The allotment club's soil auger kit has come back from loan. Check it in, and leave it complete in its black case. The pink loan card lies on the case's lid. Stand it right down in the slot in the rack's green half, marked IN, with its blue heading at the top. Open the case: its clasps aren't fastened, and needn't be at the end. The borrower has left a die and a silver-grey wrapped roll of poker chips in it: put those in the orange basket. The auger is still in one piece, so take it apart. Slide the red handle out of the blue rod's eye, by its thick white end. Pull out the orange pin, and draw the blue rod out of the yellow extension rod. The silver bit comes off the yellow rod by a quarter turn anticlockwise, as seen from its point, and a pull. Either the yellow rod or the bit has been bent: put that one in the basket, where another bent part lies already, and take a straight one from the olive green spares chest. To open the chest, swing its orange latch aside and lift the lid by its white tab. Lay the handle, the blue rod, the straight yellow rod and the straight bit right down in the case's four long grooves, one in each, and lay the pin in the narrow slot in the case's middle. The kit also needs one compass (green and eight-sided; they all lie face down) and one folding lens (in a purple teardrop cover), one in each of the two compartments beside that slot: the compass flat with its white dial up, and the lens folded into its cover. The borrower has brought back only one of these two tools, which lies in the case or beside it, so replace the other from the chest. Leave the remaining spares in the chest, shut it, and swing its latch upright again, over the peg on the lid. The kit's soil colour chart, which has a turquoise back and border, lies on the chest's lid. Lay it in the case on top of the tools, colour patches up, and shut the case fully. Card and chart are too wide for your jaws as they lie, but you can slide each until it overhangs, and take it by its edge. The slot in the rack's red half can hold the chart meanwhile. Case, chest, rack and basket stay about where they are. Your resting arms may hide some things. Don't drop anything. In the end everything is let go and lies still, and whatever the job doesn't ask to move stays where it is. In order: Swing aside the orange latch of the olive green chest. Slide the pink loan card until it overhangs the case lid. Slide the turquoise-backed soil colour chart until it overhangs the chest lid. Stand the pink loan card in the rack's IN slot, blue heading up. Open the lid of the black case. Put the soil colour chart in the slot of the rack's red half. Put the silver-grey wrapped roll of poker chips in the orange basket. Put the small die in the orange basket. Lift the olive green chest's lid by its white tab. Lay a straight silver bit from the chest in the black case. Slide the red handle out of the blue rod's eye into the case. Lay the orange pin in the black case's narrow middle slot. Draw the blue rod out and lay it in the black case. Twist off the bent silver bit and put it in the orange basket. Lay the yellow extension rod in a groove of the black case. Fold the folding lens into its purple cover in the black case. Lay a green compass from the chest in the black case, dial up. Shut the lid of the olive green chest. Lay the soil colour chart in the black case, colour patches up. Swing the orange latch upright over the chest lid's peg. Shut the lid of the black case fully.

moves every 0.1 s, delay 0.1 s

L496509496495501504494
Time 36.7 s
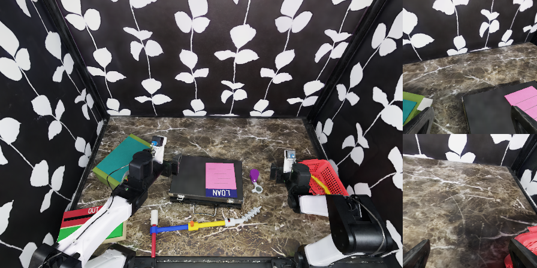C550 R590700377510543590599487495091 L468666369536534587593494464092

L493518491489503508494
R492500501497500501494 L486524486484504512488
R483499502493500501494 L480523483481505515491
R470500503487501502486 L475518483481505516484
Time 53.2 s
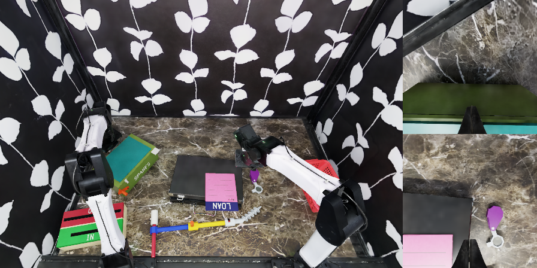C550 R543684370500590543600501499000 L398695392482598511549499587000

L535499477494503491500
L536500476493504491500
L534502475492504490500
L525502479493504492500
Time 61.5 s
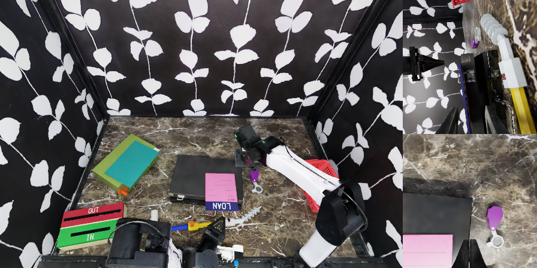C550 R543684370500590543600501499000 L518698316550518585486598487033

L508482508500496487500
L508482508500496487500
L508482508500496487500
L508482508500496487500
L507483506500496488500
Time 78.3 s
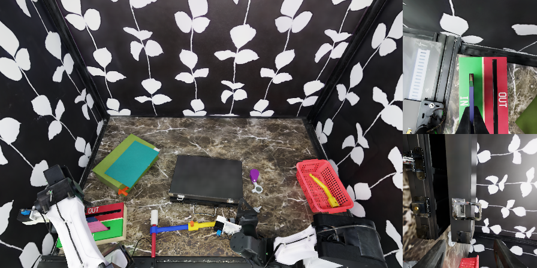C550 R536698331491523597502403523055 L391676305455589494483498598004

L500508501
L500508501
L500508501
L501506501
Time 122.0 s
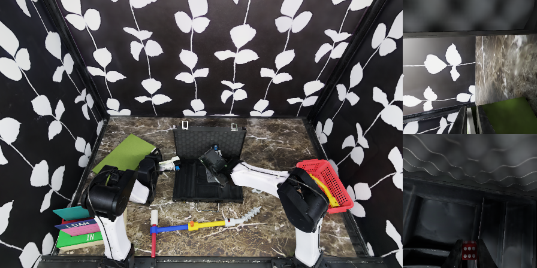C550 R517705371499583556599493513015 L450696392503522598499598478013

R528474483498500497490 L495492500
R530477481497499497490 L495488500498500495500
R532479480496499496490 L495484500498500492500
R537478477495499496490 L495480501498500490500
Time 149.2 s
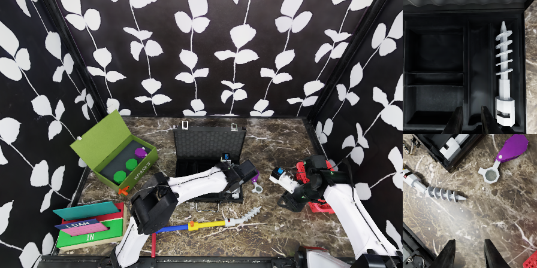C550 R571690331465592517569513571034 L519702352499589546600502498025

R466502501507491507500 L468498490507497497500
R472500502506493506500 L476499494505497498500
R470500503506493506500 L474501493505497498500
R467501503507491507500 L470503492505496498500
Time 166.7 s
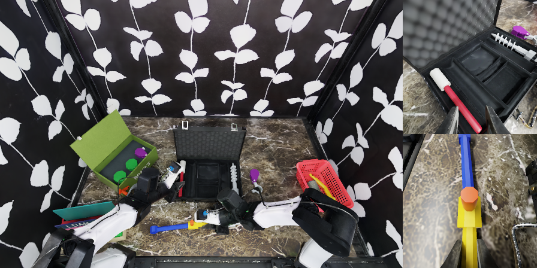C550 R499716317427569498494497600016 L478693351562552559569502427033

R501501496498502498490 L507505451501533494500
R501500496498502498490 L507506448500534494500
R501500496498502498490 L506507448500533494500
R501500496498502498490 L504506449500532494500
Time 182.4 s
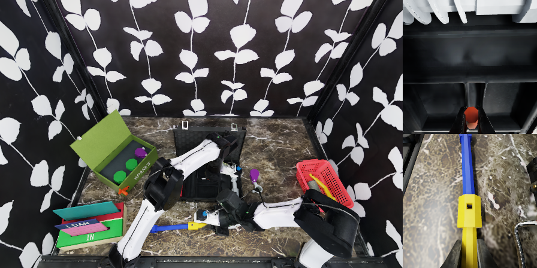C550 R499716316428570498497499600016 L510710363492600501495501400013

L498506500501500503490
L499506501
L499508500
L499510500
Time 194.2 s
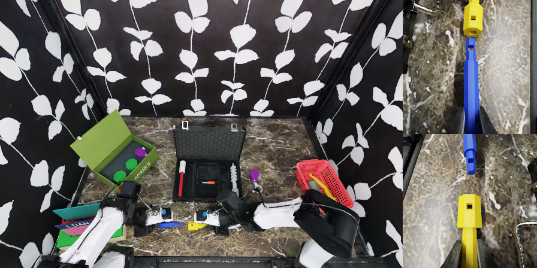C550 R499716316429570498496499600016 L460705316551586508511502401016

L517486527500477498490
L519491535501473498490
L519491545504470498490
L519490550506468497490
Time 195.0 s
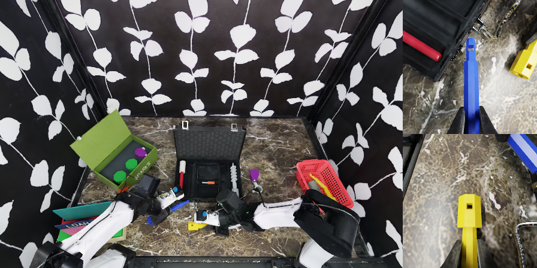C550 R499716316429570498496499600016 L468707328540589521554496416016

L522481557512467496490
L522480556512468495490
L521481556511468495490
L521480556511468495490
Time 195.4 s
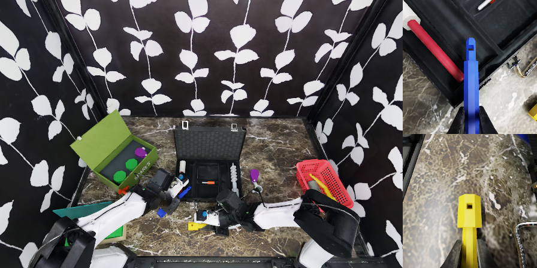C550 R499716316429570498496499600016 L474708339529590533576499435016

L522480554511469495490
L523480552511470496490
L521481550511470496490
L521482549510469497490
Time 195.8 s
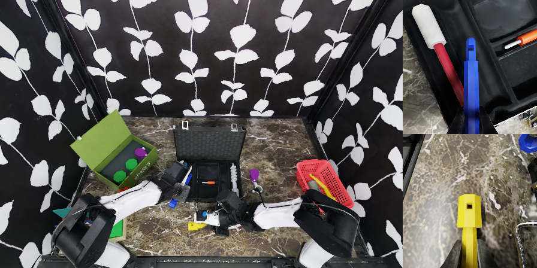C550 R499716316429570498496499600016 L481707353516589542593501463016

L515485545510469497490
L511487540508469499490
L508496531508477498490
L507501525508485498490
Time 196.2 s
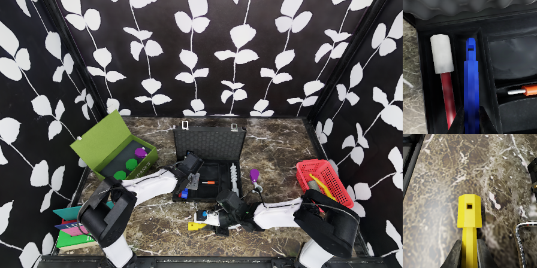C550 R499716316429570498496499600016 L485707362506588548599501487016

L506504519508492498490
L507502516508496498490
L508499515509499498490
L507498513508500498490
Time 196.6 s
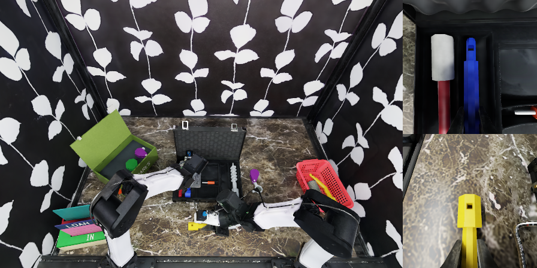C550 R499716316429570498496499600016 L486712365501587549600501497016

L505500510507501499490
L504502508506501500490
L503503508506501500490
L503500508506501500490
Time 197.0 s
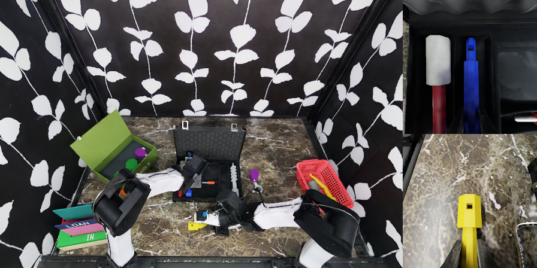C550 R499716316429570498496499600016 L486714366502587549600500497016

L503497507506501500490
L502495506505501501490
L502495506505501501490
L502495506505501501490
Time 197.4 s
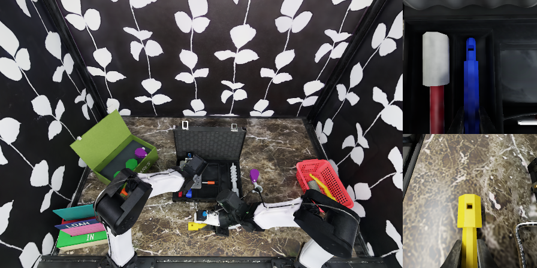C550 R499716316429570498496499600016 L486715366502587550600500497016

L502495506505501501490
L502495506505501501490
L502495506505501501490
L501495506504501501490
L501496505503501500490
L500497503
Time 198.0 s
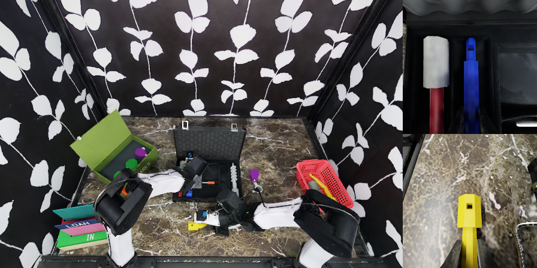C550 R499716316429570498496499600016 L487714367502586552600500497016

L500498502
hold
hold
hold
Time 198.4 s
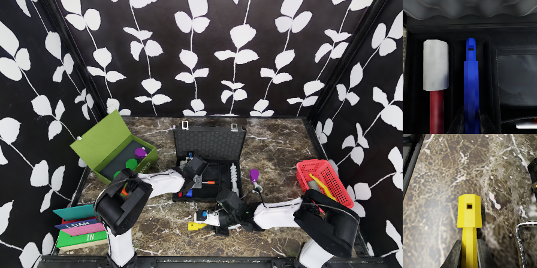C550 R499716316429570498496499600016 L487714367502585553600501496016

hold
L500499500500499500514
L500499500500500500508
L500499500500500500506
hold
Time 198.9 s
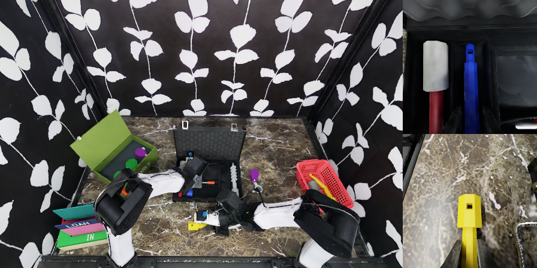C550 R499716316429570498496499600016 L487714367502585553600501496025

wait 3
L500494499
L500488499
R500500500500500500521 L498480498499500501500
R500500500500500500521 L497472497498499501500
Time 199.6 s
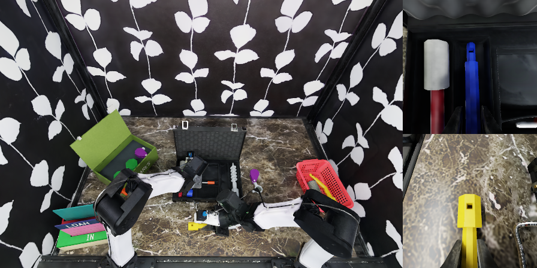C550 R499716316429570498497500600017 L487714367501585552600501496023

R500488501500499501521 L501461494499504500500
R495471504502500504505 L504455490500508500500
R503461501502499503500 L507465483500514500500
R509450499502497503500 L511477478499519500500
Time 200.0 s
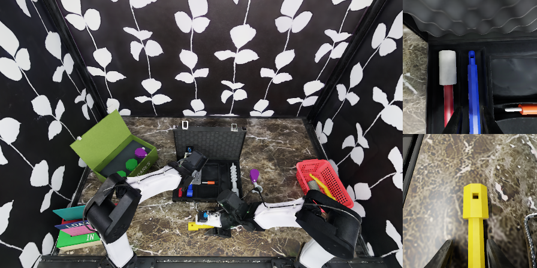C550 R504718313435576494496505600039 L486701366504584554600501492023

R504448503504497507500 L511490478498519500500
R504444506506494512500 L509499476497519501505
R504443506507491515500 L509502476497519501500
R508441504507489517500 L511500476497520500500
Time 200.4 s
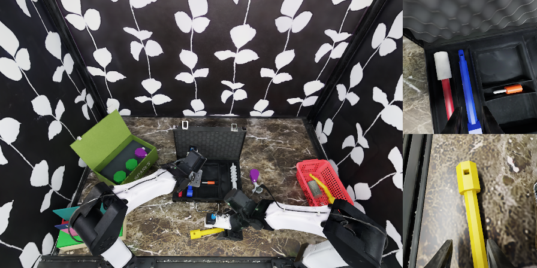C550 R516712309443581489496511599039 L488698360512584553597502475027

R500445504508489518500 L511499481498516499500
R503449504509486518500 L511498481499516498500
R508452505509483518500 L511500479499517498500
R513450508510481520500 L512500477499519498500
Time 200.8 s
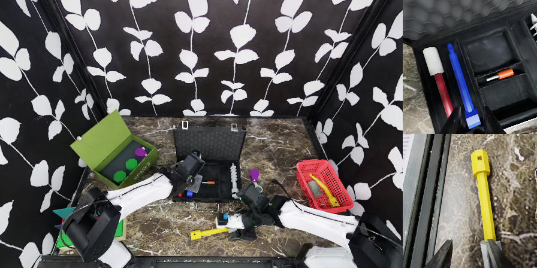C550 R524707306444581482490515598039 L489697356517585550593502464027

R503452510511483521500 L513498482499516498500
R505457513513480521507 L515498482500518497500
R510463518515477521507 L515499479500520497500
R513467523516478520500 L514500477499520498500
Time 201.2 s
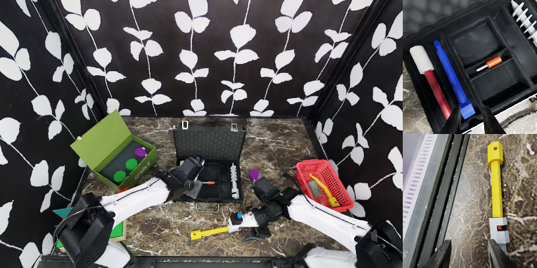C550 R534702305444578473478518596043 L491697351524585547587502450027

R510481529517477519500 L515499475500522497505
R507494532518477517500 L516499474500523497505
R503501536518479516500 L514501474499522498500
R496506541520483515500 L516501472499524497500
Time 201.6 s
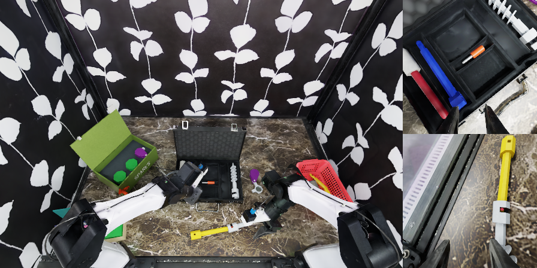C550 R543703307445573459459520589045 L493697344533585541575503434032

R491510545521486514500 L517502470499527497500
R488505542520492512500 L516505465499530497500
R488499539519497511500 L518504464500532497500
R487492537520499510500 L519504464500532496500
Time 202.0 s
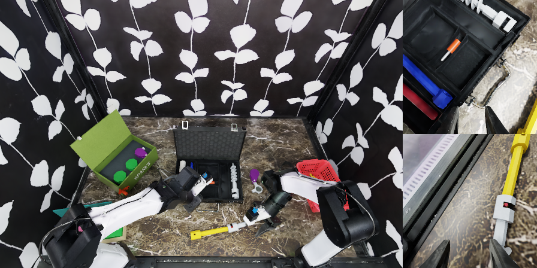C550 R544708309447570452449519584045 L496699336541585532557503418032

R487491536520500510500 L520503464500532496500
R487491536519501510500 L519505464500531496500
R487492535519501509500 L518507465500529496500
R487492534518501509500 L514505473499522496500
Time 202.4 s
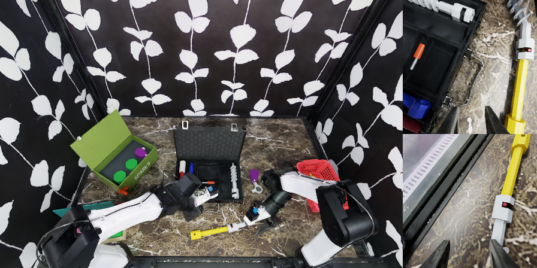C550 R544708310447570453448517584045 L500702326548586519532503405032

R487492534518501509500 L513505477499519496500
R488492531517501509500 L512504480499517495500
R490494525514501507500 L511506479499517496500
R492496517510501506500 L510507479498515497500
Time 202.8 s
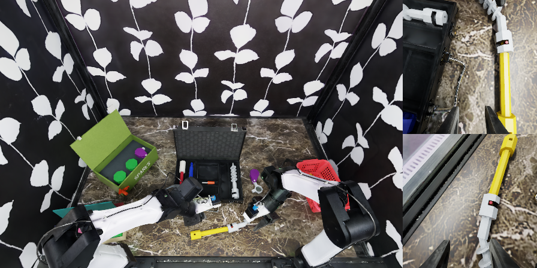C550 R543706315444572459448508585045 L501703322551585514520504402032

R494499511506501504500 L510504484498512497500
R497500506503500502500 L509505485497510497500
R499500502 L507507485496510497500
L507509484496510498500
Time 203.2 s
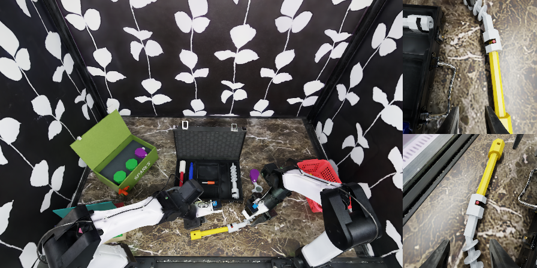C550 R541706318441572464448500585045 L503703320553584510511505401032

L506509484496509498500
L505507487496507499500
L504506489496504499500
L504505491496503499500
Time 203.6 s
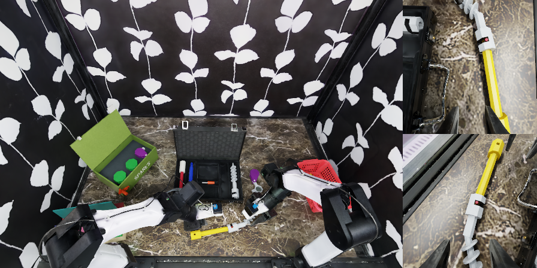C550 R541706318441572465448499585045 L503705318553584507506505400032

L504505491496503499500
L503505492496503499500
L503505492496503499500
L503504492496502499500
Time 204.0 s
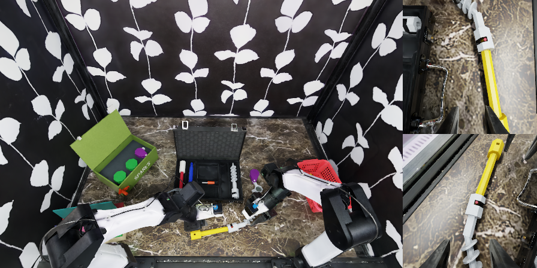C550 R541706319441572465448499585045 L503705317553585506505504400032

L503502494497502499500
L502500496
hold
hold
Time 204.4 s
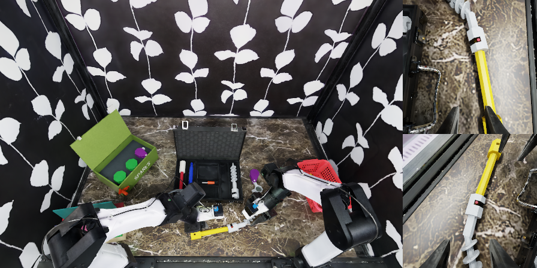C550 R541706319441572465448499585045 L504706315554584502503501400032

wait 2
R504503500502498496500
R507506501504495491500
R510508504508491486500 L504499500501493498507
R512509506511488482500 L508499500501487496507
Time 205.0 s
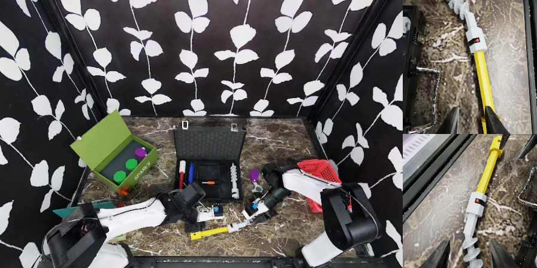C550 R542706319444575465447500585045 L504706315554584502503500400033

R511509505513487482500 L510501493502484495507
R511509505513487482500 L511500490503484494500
R508513506511489486500 L510505494503488494500
R505517508510492489500 L508509501503491495500
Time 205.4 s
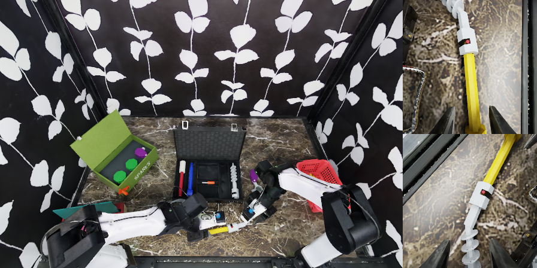C550 R543708320459585467436499577045 L506709309555583505511499401041

R504517508508495493500 L506508508503493496500
R502520508506497496500 L505509508503495497500
R502522505503498497500 L504507507503496498500
R502523502501498497500 L503507506503497498500
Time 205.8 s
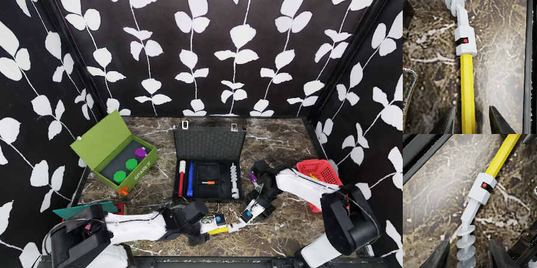C550 R544710322465589472433497574045 L507713309557582508515499401041

R502522501 L502506506503498499500
R501518500 L501504506503498499500
R502517499 L501504505502498500500
R503517497 L499506505
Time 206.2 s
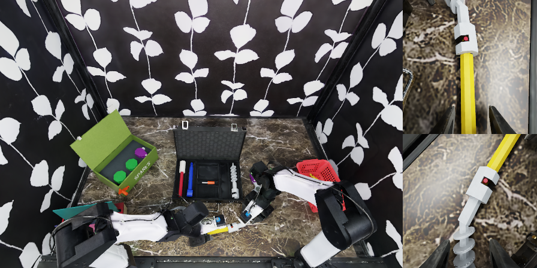C550 R543713322466589472433498574045 L508715309558581509515499401041

R503517497 L499507504
R504514496499499497500 L497506504502498501500
R503512496499499497500 L497504504502498502500
R504510496499499497500 L498502504502498501500
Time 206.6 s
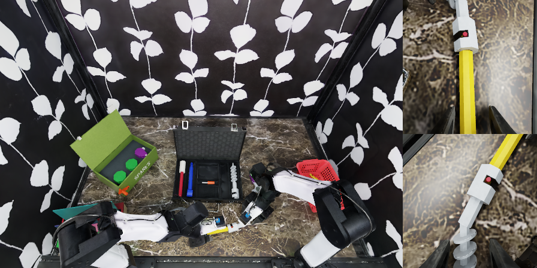C550 R544715322466589471433498574045 L507717308557582508515499401041

R503510496 L498502504
R503510496 L498502504
R503510496 L498502504
R503510496 L498501504
R503510496499499497500 L499501503
R503509497500499498460 L499500503501499501460
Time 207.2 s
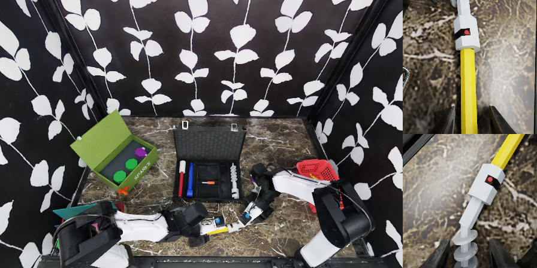C550 R544716322466590471432499574045 L507717309557582509516500401041

R502505499500499499460 L500500502500499501460
R501502501501500500473 L500500501500500500479
R501502501501500499473 L499501500500500501485
R501502501501500499474 L499501500500500501485
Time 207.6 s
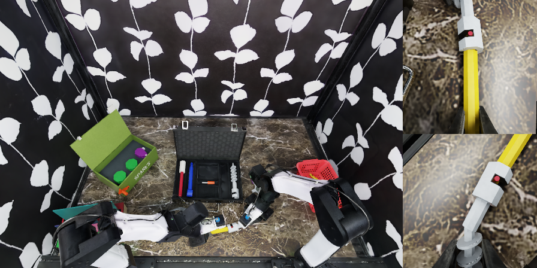C550 R544717321468590470432500573027 L507717309556582511517501402016

R501502501 L499501500500500501485
R501502501
R501502501
R501502501
R501502501
R501502501
R501502501
R501502501
R501502501
R501502501
R501502501
R501502501
R501502501
R501502501
R501498500501501499490 L499497499
R502494499501502499490 L499493499
R502488497500505499490 L497490498499500502490
R502482496499507499490 L494486497499500502490
R502475496505507500490 L495480497493500500490
R503470496510507501490 L497476497487500498490
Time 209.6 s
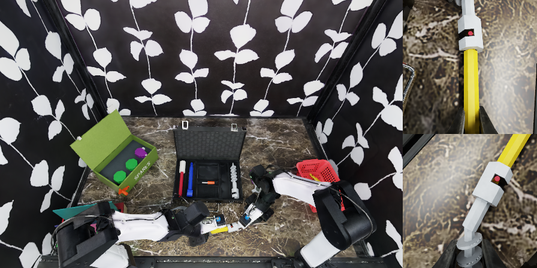C550 R544715320467590473434498575027 L507715309554583510518501402016

R504468497514508502490 L498474492479502496490
R504468499515508502490 L498473487474503495490
R502469499515505503490 L495472483472503495490
R501469499515503503490 L494471480471504496490
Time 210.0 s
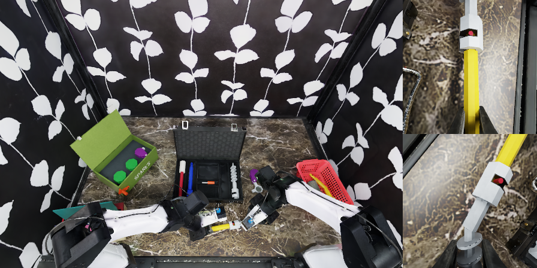C550 R546708320465593489439486578027 L508708310558582497517485403016

R501473500516502503490 L495472482472503495490
R502476501516502503490 L497475484473503494490
R502483503517503503490 L498482486474503494490
R501488507518503504490 L499487489475503493490
